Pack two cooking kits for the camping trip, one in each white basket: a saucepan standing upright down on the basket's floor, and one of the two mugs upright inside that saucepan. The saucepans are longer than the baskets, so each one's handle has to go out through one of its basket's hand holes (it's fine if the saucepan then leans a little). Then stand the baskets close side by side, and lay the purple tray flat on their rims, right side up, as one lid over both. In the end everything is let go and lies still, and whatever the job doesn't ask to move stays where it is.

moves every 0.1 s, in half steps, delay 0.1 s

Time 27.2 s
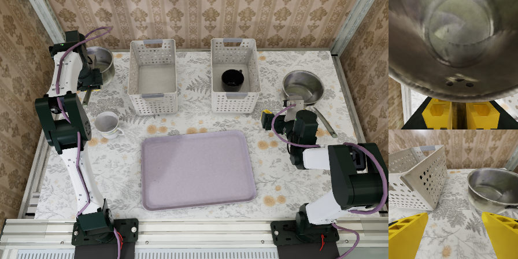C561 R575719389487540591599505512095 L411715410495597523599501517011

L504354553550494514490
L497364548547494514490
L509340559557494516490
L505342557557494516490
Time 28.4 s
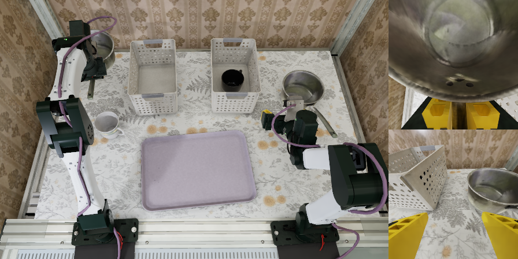C561 R575719389487540591599505512095 L415701417488590541598504521011

L544386576557500511490
L552402580557500511490
L540420566548500509490
L541426565549500507490
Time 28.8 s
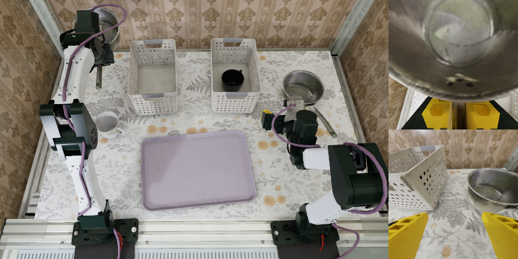C561 R575719389487540591599505512095 L424692426486581557598504519011

L543428563551498506490
L554428564553498506490
L564422566558498505490
L574414563562500504490
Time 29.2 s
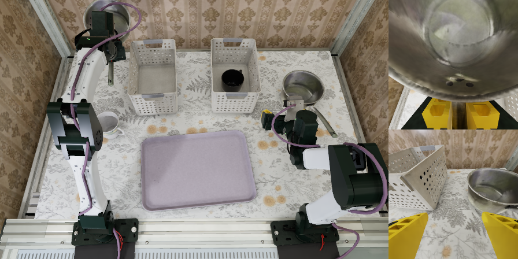C561 R575719389487540591599505512095 L433692432485573567598504518011

L576408558565500501490
L572400551565498498490
L568390547567496497490
L566382538568496493490
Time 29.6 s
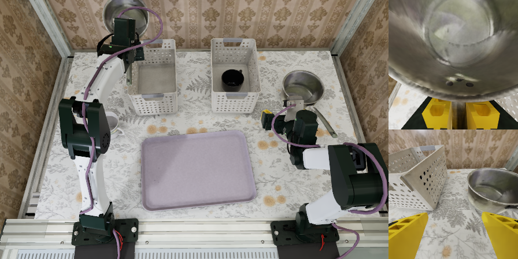C561 R575719389487540591599505512095 L447693437487562577599503514011

L560382532567496491490
L544386525559494491490
L532400517549496492490
L519412510539496492490
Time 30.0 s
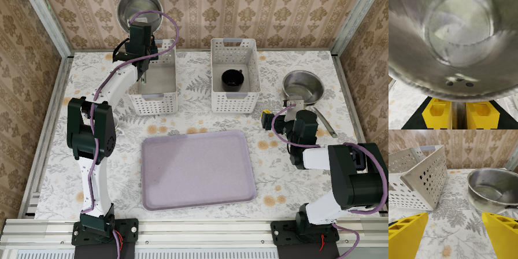C561 R575719389487540591599505512095 L458689440490550586599500512011

L514428504532496493490
L514436501526496493490
L514436501526498493490
L514434501524498494490
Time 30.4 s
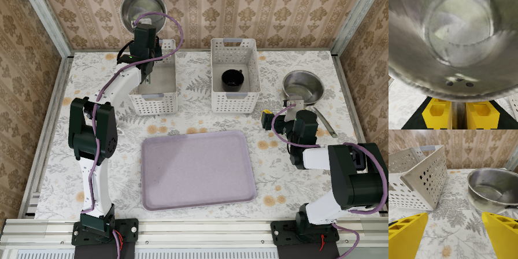C561 R575719389487540591599505512095 L460691439491550586599499511011

L511434501524498494490
L510434502524498494490
L510436502524498494490
L507436502524498494490
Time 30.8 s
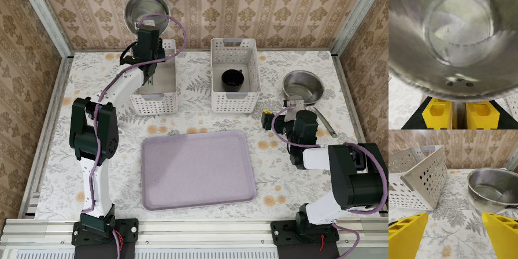C561 R575719389487540591599505512095 L463692438492551586599499510011

L504432504526498496490
L500428506526496496490
L498424507527496495490
L497424508527496495490
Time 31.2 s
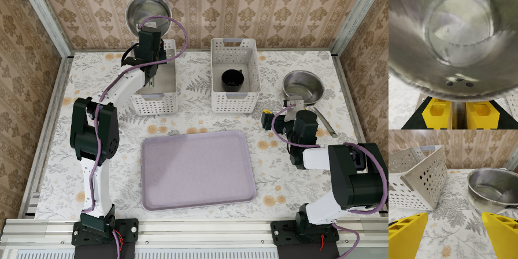C561 R575719389487540591599505512095 L463693437492552585600499510011

L498424510527496495490
L498426510527496495490
L501438513524498494490
L502458511519500497490
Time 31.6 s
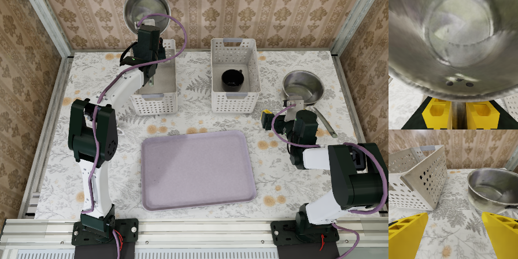C561 R575719389487540591599505512095 L463686437491545589599497511011

L504480510511500498490
L504502507
L503512503
L503516500
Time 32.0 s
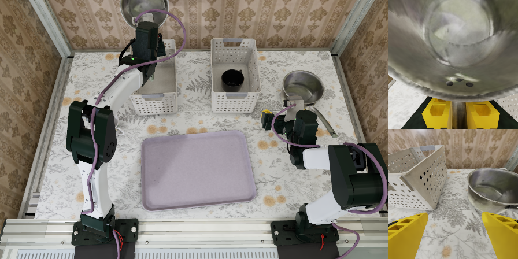C561 R575719389487540591599505512095 L463682439491539591599495512011

L503514500
L501512501
L503508503
L503508503
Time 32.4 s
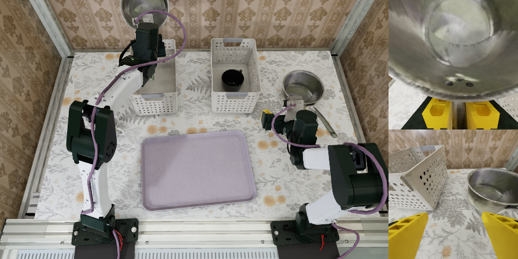C561 R575719389487540591599505512095 L463682438491540591599495512011

L503528500494502500490
L503546497492502499490
L502566496489502499490
L503574495487502498490
L504560499490502498490
L507552502490502495490
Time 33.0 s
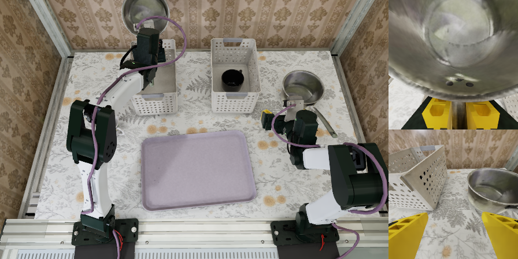C561 R575719389487540591599505512095 L462690437491544589599497512011

L508548503492502494490
L508554503490502495490
L507556502490502495490
L507558502488502495490
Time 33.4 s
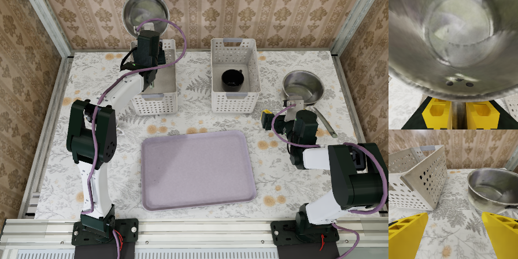C561 R575719389487540591599505512095 L462691436491545589599497512011

L508560503488502495490
L510560502485502495490
L508566501483502496490
L508572501483504496490
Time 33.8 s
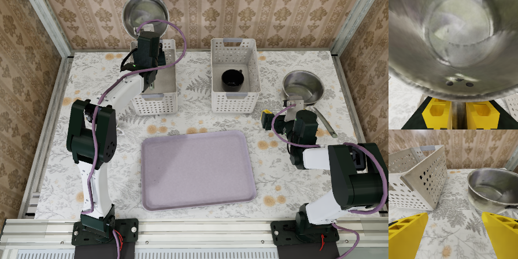C561 R575719389487540591599505512095 L462692436491545589599496513011

L508568501483504496490
L508564501483504496490
L507562499485502498490
L506560500485502498490
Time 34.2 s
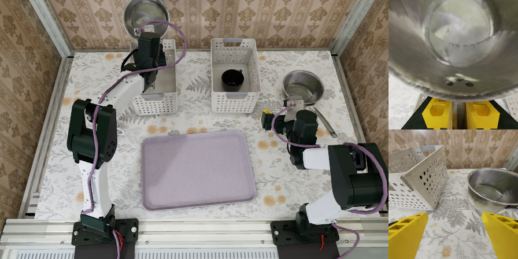C561 R575719389487540591599505512095 L463693436491546588599496512011

L506560500485502498490
L506560500485502498490
L504554499486502499490
L503536497489502499490
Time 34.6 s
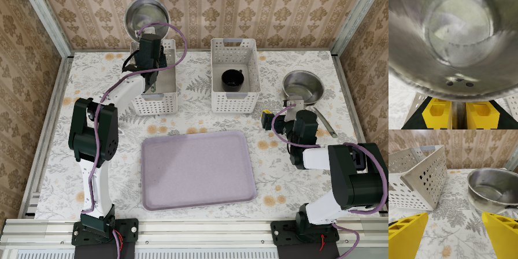C561 R575719389487540591599505512095 L463699436492550586599495512011

L500512497
L499496499
L497490500
L496488501
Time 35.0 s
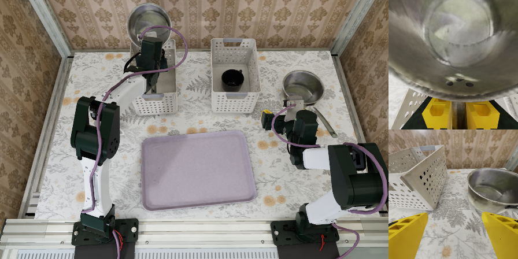C561 R575719389487540591599505512095 L464702436493553584599495511011

L496488501
L499488501
L500490500
L500490500
L499490501
L499490501
L499490501
L500496494
L501502489500500500490
L501508483497500500490
L499512477
L500512476494500500490
L502506475
L503498473497500497490
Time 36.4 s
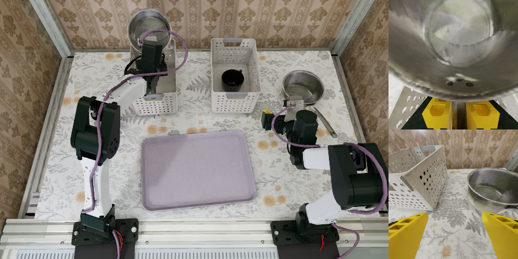C561 R575719389487540591599505512095 L463707433492557582599497512011

L505500469497500497490
L506500468
L508502469496500498490
L507500475
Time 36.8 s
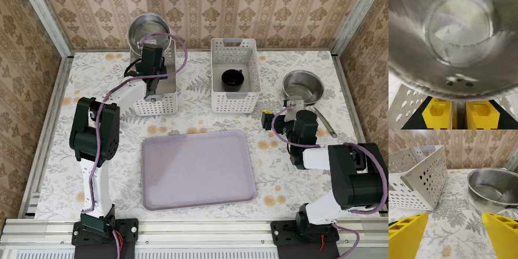C561 R575719389487540591599505512095 L463709430492559580599497512011

L504498478
L502502475497500497490
L500502473
L503498479499500499490
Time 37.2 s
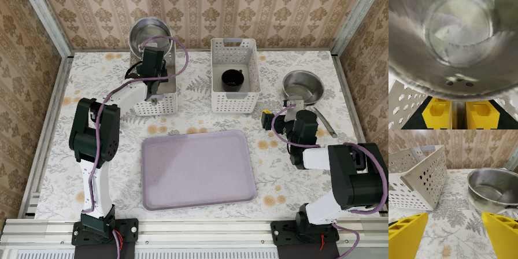C561 R575719389487540591599505512095 L463710428493560579599497512011

L503496482
L504492486
L502492487
L502492487
L502492487
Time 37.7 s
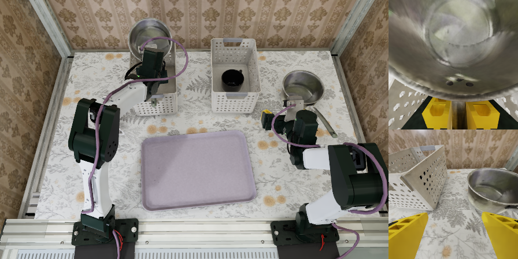C561 R575719389487540591599505512095 L463711427493561579599497512011

L503490489
L503488495
L501486499
L499488501
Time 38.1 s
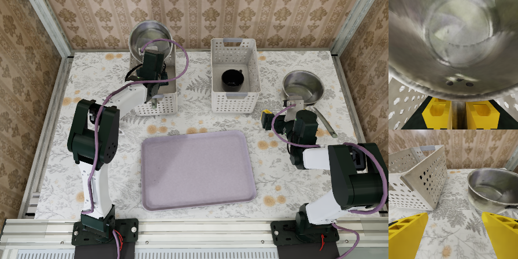C561 R575719389487540591599505512095 L464711426493561579599497511011

L499492501
hold
hold
hold
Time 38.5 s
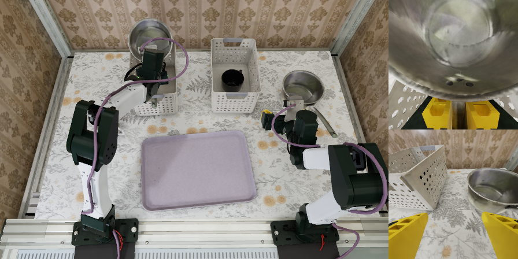C561 R575719389487540591599505512095 L464710426493561579599496511011

L500508484
L501516467
L503520458494498500490
L507516462494498500490
L504512475492498499490
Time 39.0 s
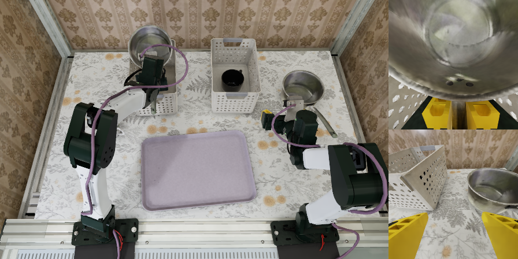C561 R575719389487540591599505512095 L465713420494563577599496511011

L499516474486498499490
L494522478479498500490
L494532478472498501490
L497534481466500501490
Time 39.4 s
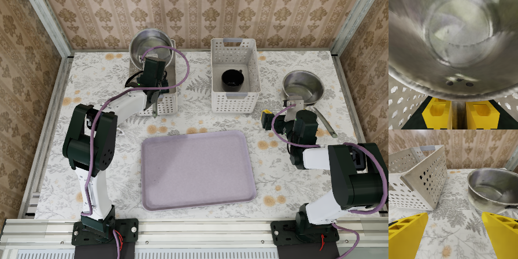C561 R575719389487540591599505512095 L465714417494567574599496512011

L498534486463500501490
L499538490462500499490
L499552490460500500490
L497568487456500502490
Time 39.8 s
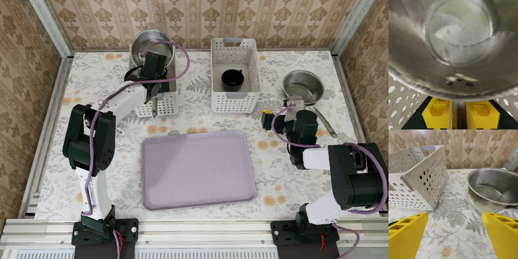C561 R575719389487540591599505512095 L467712416496574568599495511011

L493580483452500503490
L487582479449500503490
L487578479449498503490
L487574477452498503490
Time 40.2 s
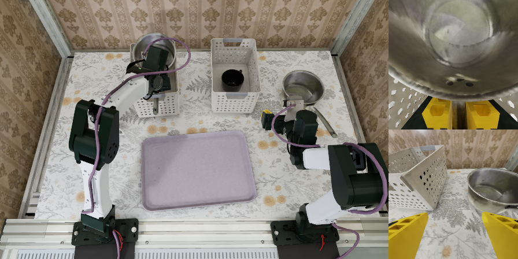C561 R575719389487540591599505512095 L467716416497583556599496512011

L489572475452500503490
L488572471452500503490
L486574469454500503490
L485572468457500503490
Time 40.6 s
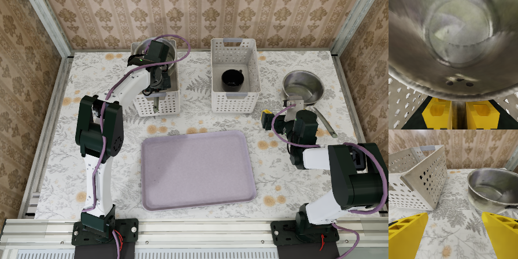C561 R575719389487540591599505512095 L468719416498589546599496512011

L485574465456500504490
L485572468456500504490
L485570468459500505490
L485564465464500505490
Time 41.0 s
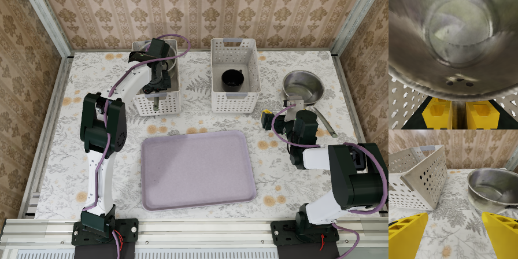C561 R575719389487540591599505512095 L468722415499592538599496512011

L482558465467500505490
L482554468470500505490
L483552472473500505490
L485552474474500504490
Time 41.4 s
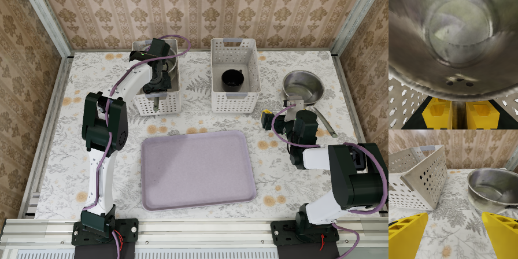C561 R575719389487540591599505512095 L468723415499594535599497512011

L485550474476500506490
L486540472478500506490
L490524474486500505490
L496510480490502504490
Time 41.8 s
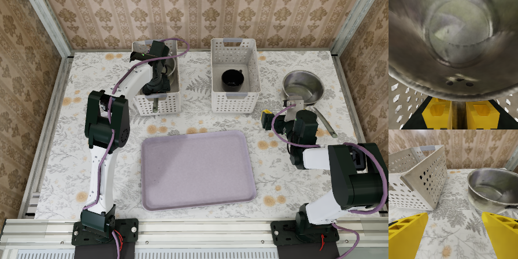C561 R575719389487540591599505512095 L466728413497596527599499513011

L497502487
L498502489
L499502493
hold
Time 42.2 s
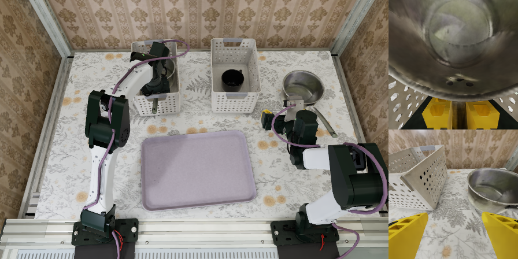C561 R575719389487540591599505512095 L466729411497597525599500513011

hold
hold
hold
L501500501500500500524
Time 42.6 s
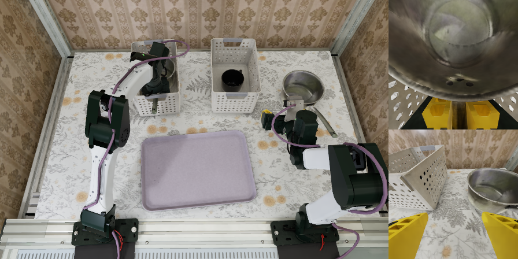C561 R575719389487540591599505512095 L465729411496597524599500513011

L501500501500500500524
L500502500500500500518
L495518486494500502500
L494524478490500504500
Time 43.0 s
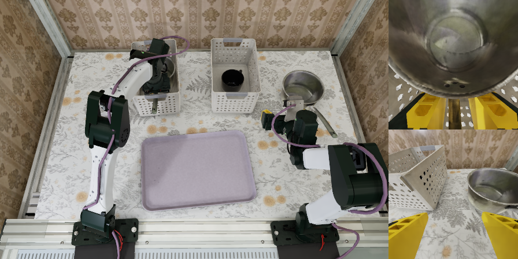C561 R575719389487540591599505512095 L466726414498596529599498513033

L494524478490500504500
L494522478491500502500
L494518481491500502500
L497484487
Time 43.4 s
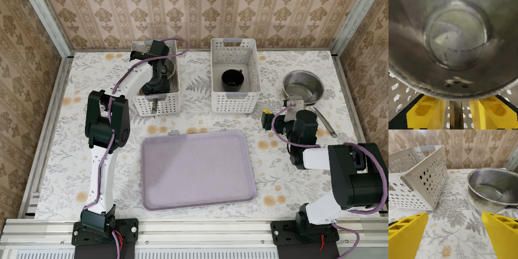C561 R575719389487540591599505512095 L466729412497597526599500513033

L500448497500500500500
L500406500507500499500
L501372504513500497500
L499346499519500494500
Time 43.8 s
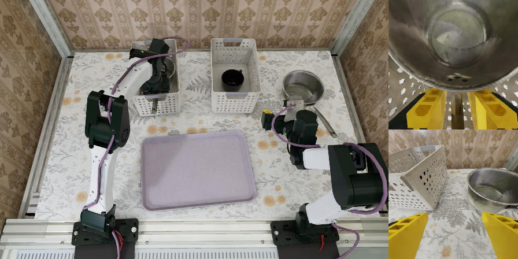C561 R575719389487540591599505512095 L466722412497596526599499513033

L498326494523500493500
L497328479523498493500
L498340464523496493500
L495398446514494495500
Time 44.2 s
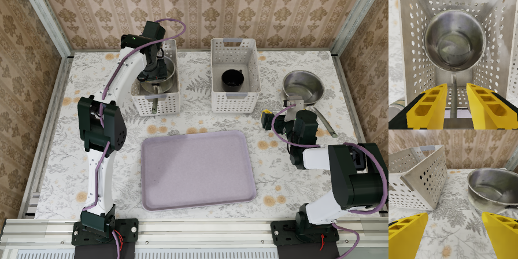C561 R575719389487540591599505512095 L466700412500593537599495513033

L491448436509490498500
L488486423501476499500
L489498427503464497500
L486482445509452495500
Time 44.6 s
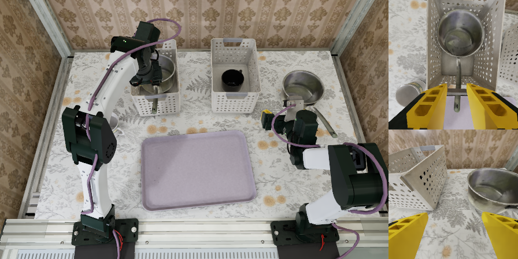C561 R575719389487540591599505512095 L463697399496594535598497519033

L483464456513446494500
L474456467514440495500
L467464463510440496500
L457480458507438499500
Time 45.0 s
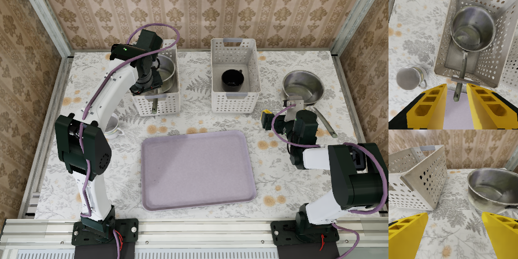C561 R575719389487540591599505512095 L460693393489592538591494542033

L450494453503438500500
L446502454504438502500
L442504458504440502500
L434508459507440502500
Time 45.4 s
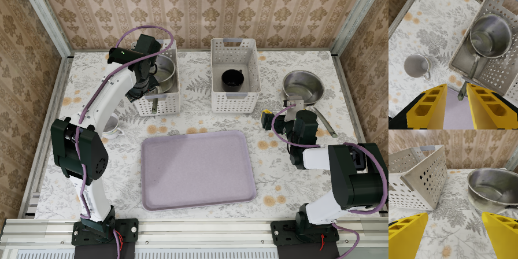C561 R575719389487540591599505512095 L454695388479592534577494564033

L431512462508440503500
L426514462510438505500
L424514466512436505500
L428514465514438506500
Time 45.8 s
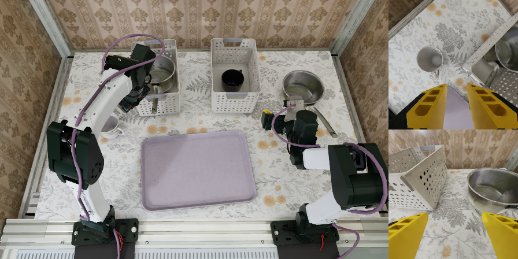C561 R575719389487540591599505512095 L445700382468591526558497581033

L428514465515438505500
L430512463518440508500
L431512465519442507500
L449502476517454507500
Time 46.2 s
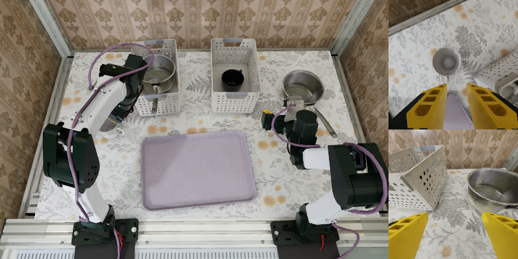C561 R575719389487540591599505512095 L436705375459589519535496594033

L455498479517460507500
L460498479517464507500
L459502475515464508500
L462498478512468508500
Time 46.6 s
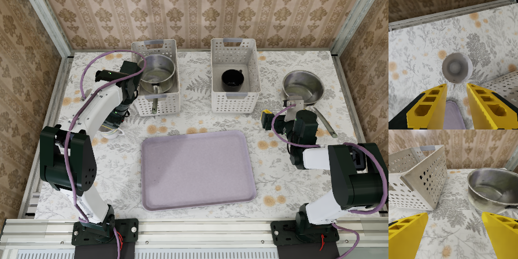C561 R575719389487540591599505512095 L431707372454588516520493598033

L467496484512472508500
L470494484512476508500
L471494483511478506500
L474492483511480506500
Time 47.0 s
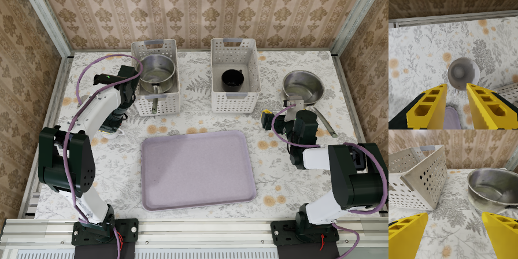C561 R575719389487540591599505512095 L428709370451586514511491599033

L473492484511480506500
L475494484508482506500
L479492489508484506500
L482490492507488505500
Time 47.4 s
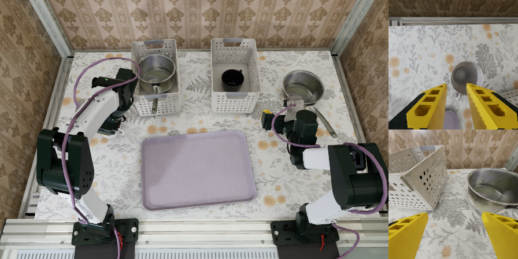C561 R575719389487540591599505512095 L426710368450585513505489599033

L486488494507490505500
L486488494504492504500
L486488494504492504500
L486488494504492504500
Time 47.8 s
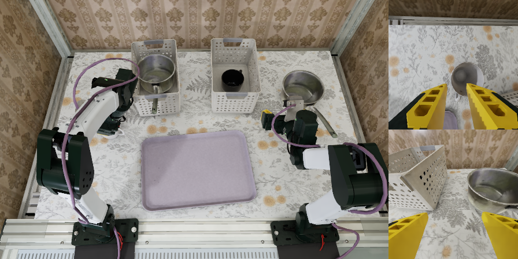C561 R575719389487540591599505512095 L426709368449585513504488599033

L488488492504494504500
L492492494
L495496494
L498502494
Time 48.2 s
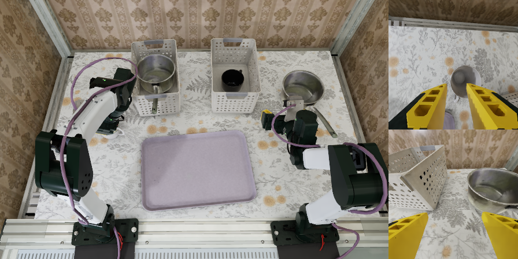C561 R575719389487540591599505512095 L424708368447584514502484599033

L499504493
L500504494
L500504494
L500502497
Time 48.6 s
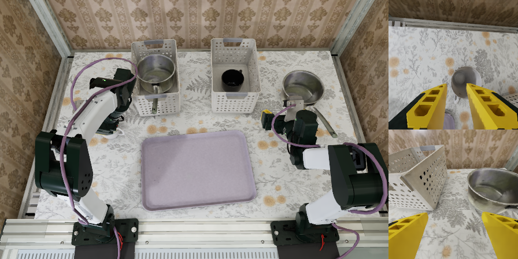C561 R575719389487540591599505512095 L424708368447584514501485599033

hold
hold
hold
hold
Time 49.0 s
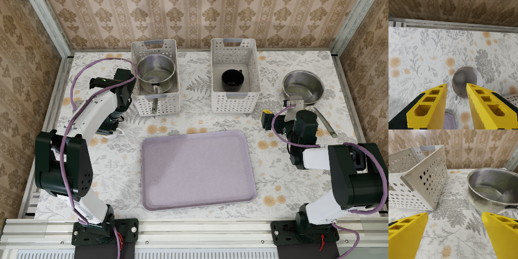C561 R575719389487540591599505512095 L424708367447584513501485599033

L499524496
L498544494
L497544497499500499500
L501538513506500498500
L503534521510500496500
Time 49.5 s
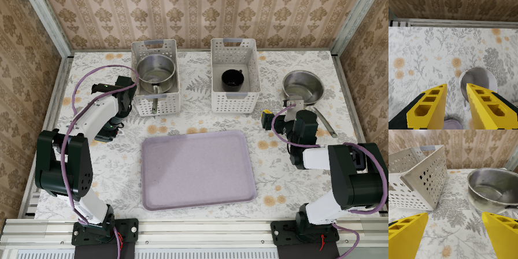C561 R575719389487540591599505512095 L423713364446584509501490599033

L504540520507502496500
L504530520506502498500
L506528522506502498500
L506528519
